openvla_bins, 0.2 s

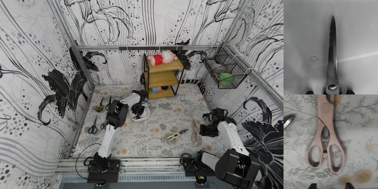R 428 272 799, -1 55 84, 99 11 -7, 33. L -31 170 1000, -1 67 74, 97 19 -16, 33. Camera 893, -1 -64 -77

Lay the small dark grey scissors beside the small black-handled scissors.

128 128 128 128 128 128 97 128 128 129 128 128 129 0
